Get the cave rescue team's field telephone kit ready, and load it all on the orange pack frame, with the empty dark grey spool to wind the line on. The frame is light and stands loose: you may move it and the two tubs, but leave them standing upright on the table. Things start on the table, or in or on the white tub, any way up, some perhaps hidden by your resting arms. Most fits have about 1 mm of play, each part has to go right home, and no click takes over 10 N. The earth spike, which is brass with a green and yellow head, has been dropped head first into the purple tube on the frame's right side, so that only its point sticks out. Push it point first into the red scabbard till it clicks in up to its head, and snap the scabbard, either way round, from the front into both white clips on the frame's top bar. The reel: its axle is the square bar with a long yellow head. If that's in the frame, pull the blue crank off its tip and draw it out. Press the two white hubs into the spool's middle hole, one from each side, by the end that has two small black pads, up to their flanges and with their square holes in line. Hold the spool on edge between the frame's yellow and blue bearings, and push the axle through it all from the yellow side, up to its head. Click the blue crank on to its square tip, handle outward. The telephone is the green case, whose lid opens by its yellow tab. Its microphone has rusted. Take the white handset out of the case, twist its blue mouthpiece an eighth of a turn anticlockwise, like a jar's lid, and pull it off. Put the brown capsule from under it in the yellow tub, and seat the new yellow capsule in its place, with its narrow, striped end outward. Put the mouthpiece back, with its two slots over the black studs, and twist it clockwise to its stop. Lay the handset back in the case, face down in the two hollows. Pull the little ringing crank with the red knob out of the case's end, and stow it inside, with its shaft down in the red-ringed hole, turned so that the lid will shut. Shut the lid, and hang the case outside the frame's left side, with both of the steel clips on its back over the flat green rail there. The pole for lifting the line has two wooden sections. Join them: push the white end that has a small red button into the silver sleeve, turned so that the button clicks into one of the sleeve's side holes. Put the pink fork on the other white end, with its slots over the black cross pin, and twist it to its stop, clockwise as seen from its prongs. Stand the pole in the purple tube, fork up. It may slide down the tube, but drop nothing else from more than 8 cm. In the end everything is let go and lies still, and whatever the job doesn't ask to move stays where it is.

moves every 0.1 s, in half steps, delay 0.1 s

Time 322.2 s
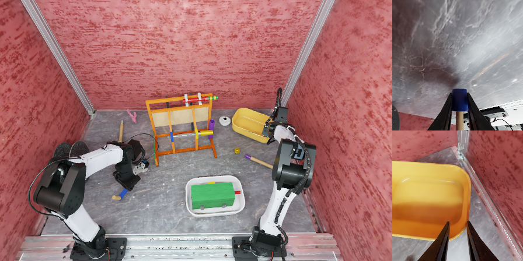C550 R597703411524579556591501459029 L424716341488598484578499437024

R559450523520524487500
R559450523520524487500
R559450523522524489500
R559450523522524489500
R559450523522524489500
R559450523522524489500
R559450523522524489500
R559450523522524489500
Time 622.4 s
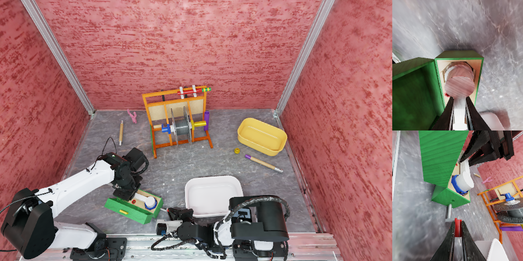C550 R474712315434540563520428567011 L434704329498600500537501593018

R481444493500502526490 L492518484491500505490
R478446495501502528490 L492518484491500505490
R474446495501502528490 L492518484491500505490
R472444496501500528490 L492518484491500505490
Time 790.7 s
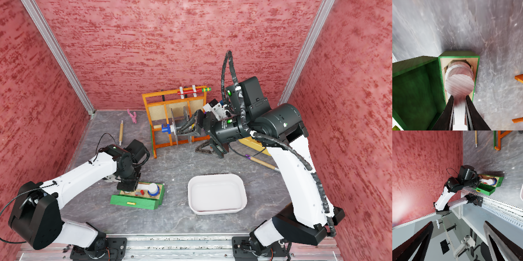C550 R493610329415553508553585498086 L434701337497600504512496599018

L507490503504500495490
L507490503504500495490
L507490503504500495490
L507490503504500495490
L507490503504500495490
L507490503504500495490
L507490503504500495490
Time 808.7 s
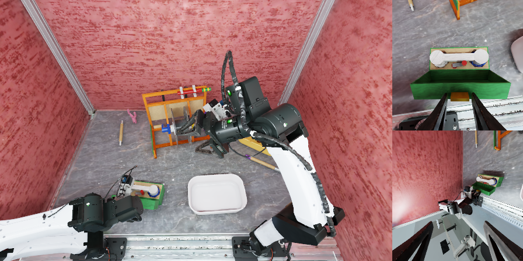C550 R493610329415553508553585498086 L438692316506584553599501486040

L502500496497500499495
L502500496497500499495
L502500496497500499495
L502500496497500499495
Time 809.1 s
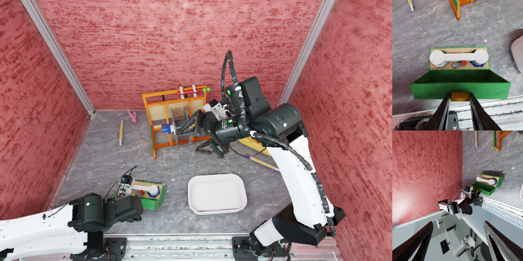C550 R493610329415553508553585498086 L438692316506584553599502486033

L502500496497500499495
L502500496497500499495
L501500497497500499495
L501500497497500499495
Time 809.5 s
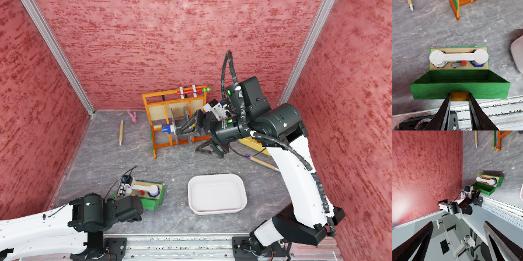C550 R493610329415553508553585498086 L438692316507584553599501486030

L501500497497500499509
hold
hold
hold
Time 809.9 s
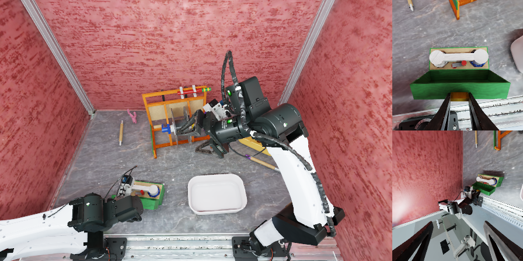C550 R493610329415553508553585498086 L438692316507584553599501486030

L503494505493500500500
L505488516487500501500
L506484525480502503500
L506482529482504504500
L508482533483508503500
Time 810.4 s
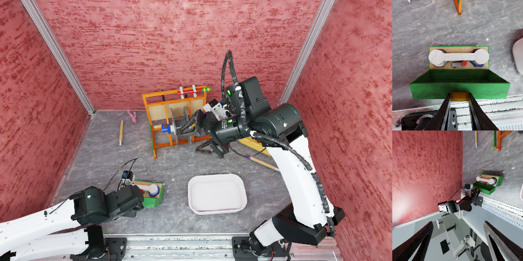C550 R493610329415553508553585498086 L438691319505589545599500489030

L511480533486510504500
L510482536488510503500
L512482539488510503500
L512484542489508502500
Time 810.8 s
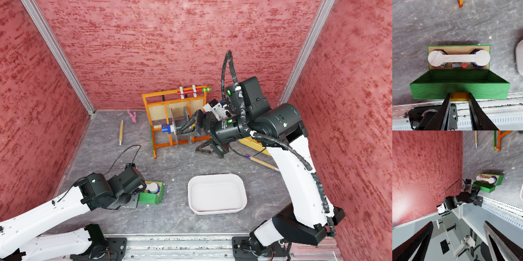C550 R493610329415553508553585498086 L439690323503594533599501489030

L513488544489508502500
L513492544489508502500
L512496547489508502500
L513500548489508502500
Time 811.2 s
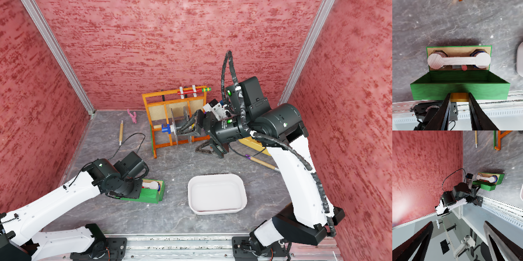C550 R493610329415553508553585498086 L439689327501598521599501489030

L513506548489506502500
L513512548489506502500
L513516544485506502500
L512522542482506502500
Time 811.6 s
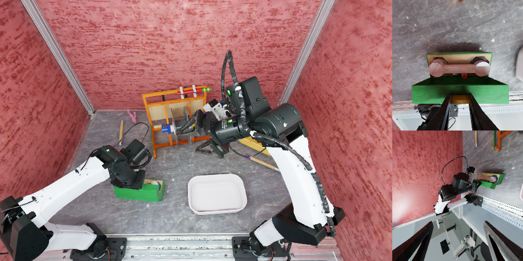C550 R493610329415553508553585498086 L440689334500599513599501489030

L512528539478506502500
L512534535475508501500
L510538527473508502500
L510540517471508502500
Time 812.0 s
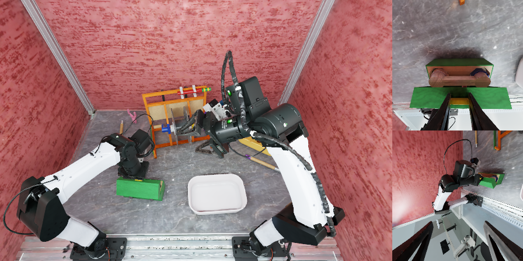C550 R493610329415553508553585498086 L441692342499600503599502489030

L511540510471508502500
L508530498475506501500
L506526491478506502500
L504522488478506502500
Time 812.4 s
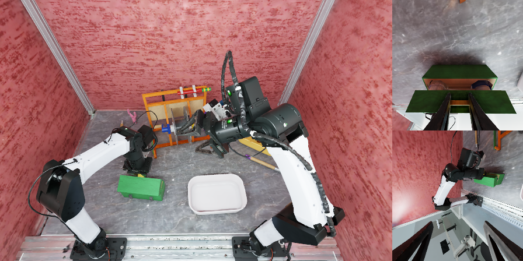C550 R493610329415553508553585498086 L442697348498600493599501488030

L504522488476506503500
L504524488478504502500
L503522486480504503500
L502520485482504502500
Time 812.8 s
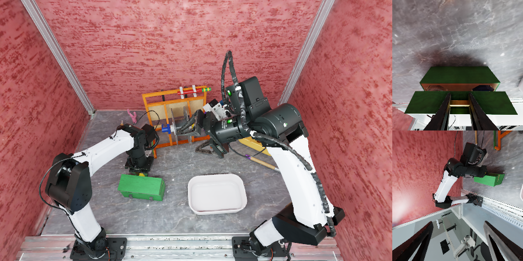C550 R493610329415553508553585498086 L442700349497599486599501488030

L503522482482504502500
L504522483482504502500
L503520482485504502500
L504518483487504501500
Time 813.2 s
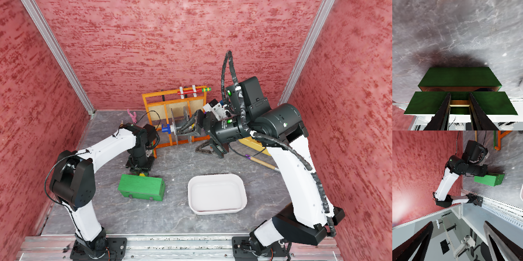C550 R493610329415553508553585498086 L442701349497598482599501488030

L504516483491504501500
L502514485491504501500
L503514486491504501500
L503514486491504501500
L504514483491504501500
L504512483491504501500
L503512486491504501500
L502512485491504501500
L502512485491504501500
L504512483491504501500
L504512483491504501500
L502506492496502500522
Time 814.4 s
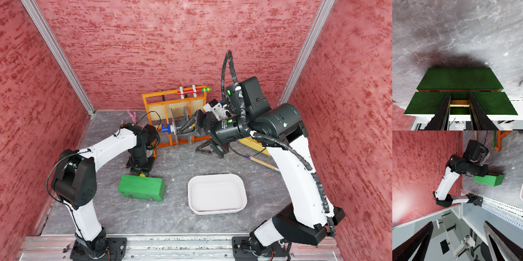C550 R493610329415553508553585498086 L442702349497598481599501487030

L500500500500500500522
L496500498498500501513
L495500491
L495486491
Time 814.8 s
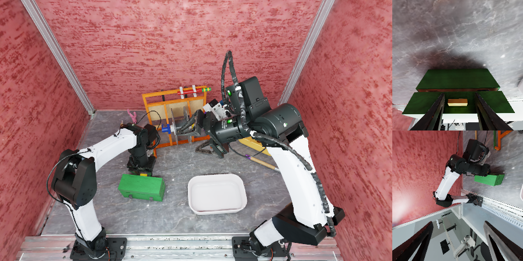C550 R493610329415553508553585498086 L443702350498598482599499487052

L494472494
L495456496
L493448497
L492444491494502506500
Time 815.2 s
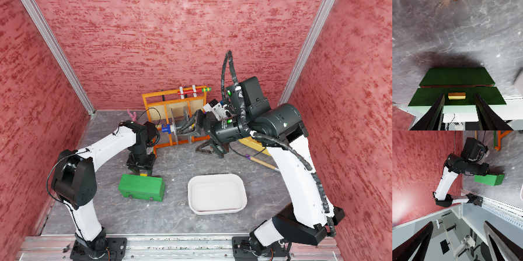C550 R493610329415553508553585498086 L444698351499599483599499488052

L490442487493502507500
L488460484493502507500
L489480481491502505500
L487496480490502506500
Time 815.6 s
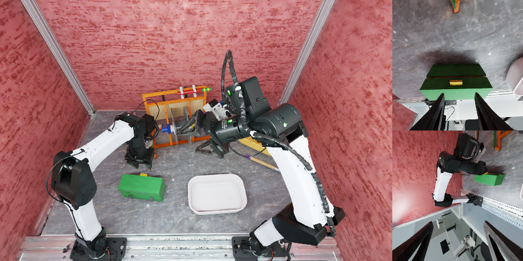C550 R493610329415553508553585498086 L444690352500599485599498488052

L488498484493502507500
L490500487494502506500
L492500491496502505500
L492500491496502505500
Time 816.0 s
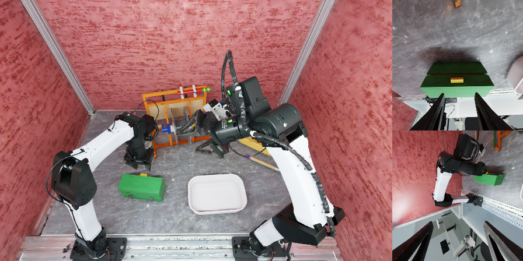C550 R493610329415553508553585498086 L444690351499599483599499488052

L492500491496502505500
L492500491496502505500
L492500491496502505500
L492500491496502505500
L493500493496502505500
L494500494
L498500497
hold
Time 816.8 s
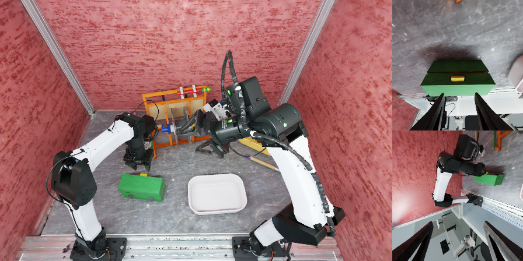C550 R493610329415553508553585498086 L443689350498598481599500488052

hold
hold
L495504480513500499500
L491508459527500498500
L490506461527500498500
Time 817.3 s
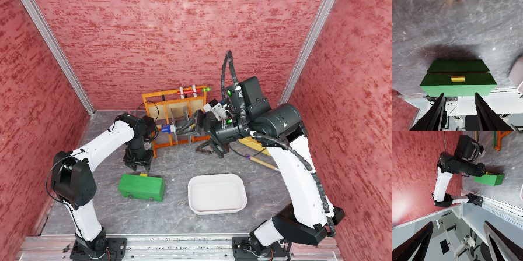C550 R493610329415553508553585498086 L442691348497598481599500488052

L499496479532500495500
L507504500534498494500
L503526501522498498500
L505530504518498498500
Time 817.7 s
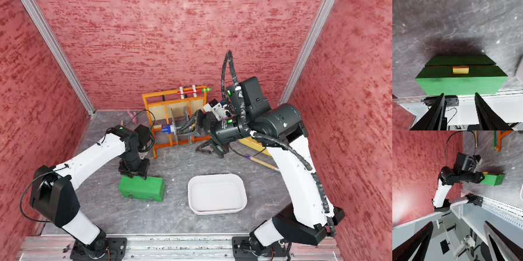C550 R493610329415553508553585498086 L440692341499600491599500486052

L507526515515496498500
L507522515512498497500
L506516513512498497500
L505516511511498498500
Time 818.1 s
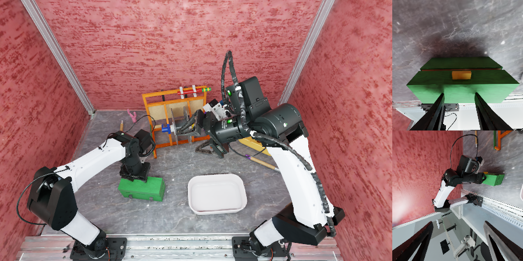C550 R493610329415553508553585498086 L440697341499600493599500487052

L504518507509498499500
L504518507509498499500
L503518505509498499500
L502518503507498500500
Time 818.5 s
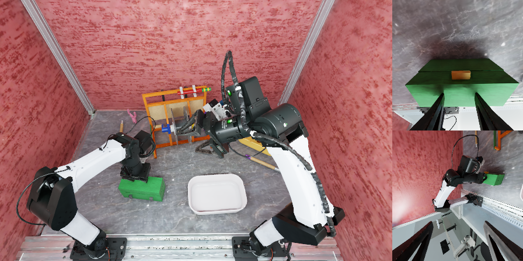C550 R493610329415553508553585498086 L441698342499600495599500487052

L502518503
L502518503
L502518503
L502518503
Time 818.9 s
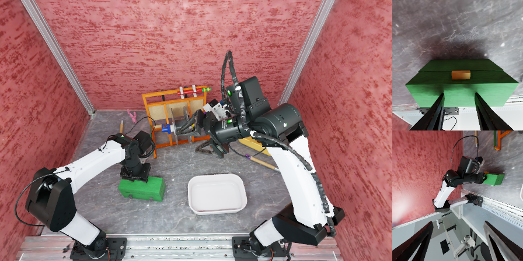C550 R493610329415553508553585498086 L441698342499600496599500487052

L502518503
L502516503
L502518503
L502516503
L502516503
L502518503
L502516503
L502518503
L502518503
L502516503
L502494503
L502472503
L500450504503500501500
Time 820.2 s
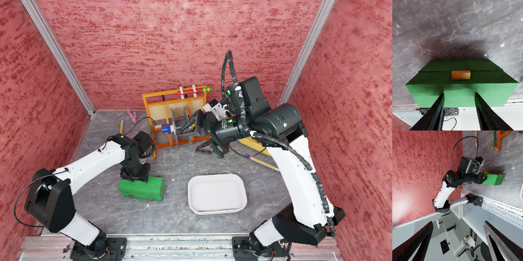C550 R493610329415553508553585498086 L441698342499600496599500487052

L502430508
L497436502504522495540
L488452496503542493540
L479472489506574491520
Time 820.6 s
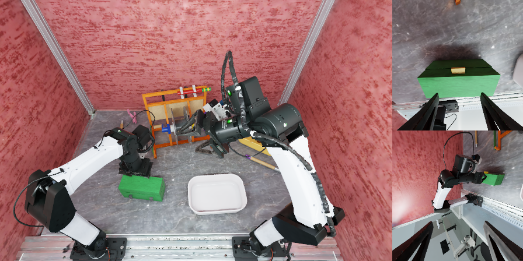C550 R493610329415553508553585498086 L441691343500600498598499483081

L476476491511598484500
L474482492516618481500
L478492495520632479500
L483502499521640478500
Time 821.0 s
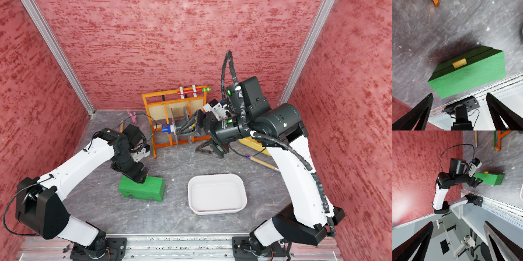C550 R493610329415553508553585498086 L436689341505600499582496443091

L488510503522644475500
L490514504521636473500
L493518504519628474500
L498514504519606474500
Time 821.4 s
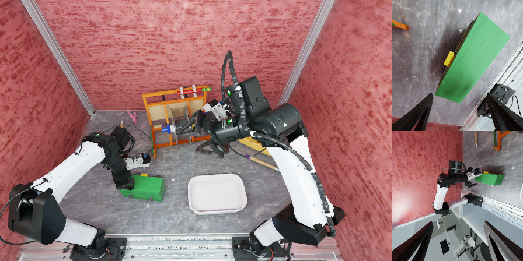C550 R493610329415553508553585498086 L431692341514599497533492406091

L503512505515588474500
L509506504511560479500
L514502503508538483500
L514498501506520487500
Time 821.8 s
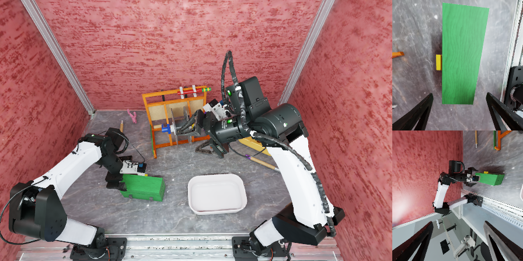C550 R493610329415553508553585498086 L429694341520598495494496400091

L513496502504510488500
L510496501504506491500
L510496501502504492500
L510496501502502492500
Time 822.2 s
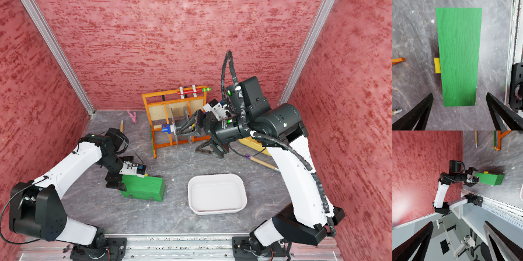C550 R493610329415553508553585498086 L429695341521598495488497401091

L510496501502502492500
L510496501502502492500
L510496501502502492500
L510496501502500492500
L510496501502500492500
L507496500502500492500
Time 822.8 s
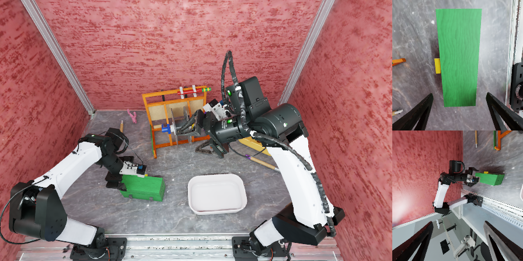C550 R493610329415553508553585498086 L430695341522598495488498401091

L507496500500500493500
L506496499500500493500
L506496499501500494500
L506496499
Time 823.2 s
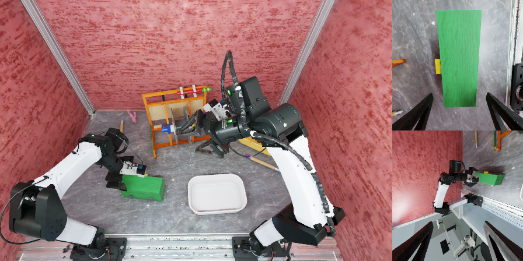C550 R493610329415553508553585498086 L430695341522597495488498401091

L506496499
L506496499
L506496499
L504496500
L504496500
L503496501
L501496502
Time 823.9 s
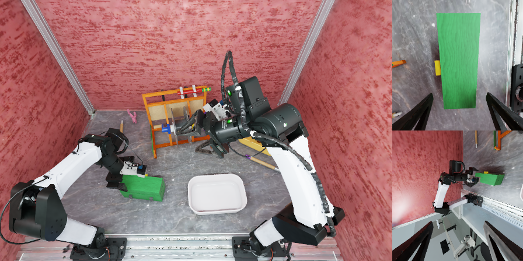C550 R493610329415553508553585498086 L431695341524597495488498401091

L501494502
L503520501
L504542500503500498500
L507552500
L510544508508500498500
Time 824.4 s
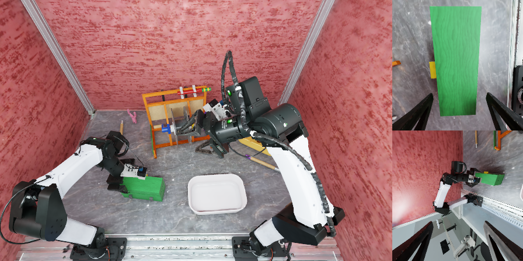C550 R493610329415553508553585498086 L430699339524597493488496401091

L512534516510500496500
L511528514508498498500
L510522513505498497500
L511520510
